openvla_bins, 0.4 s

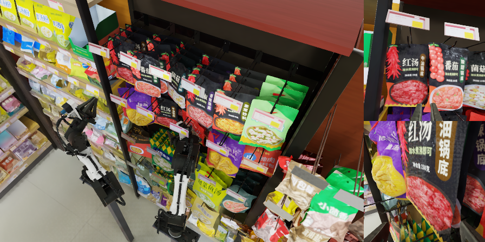R -38 43 1409, -55 -64 54, 84 -42 35, 78. L -372 -89 1115, 52 -86 4, 77 44 -46, 10. Camera 2273, 0 -63 -77

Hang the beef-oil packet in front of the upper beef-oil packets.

117 116 138 128 128 128 215 128 128 128 128 128 128 27
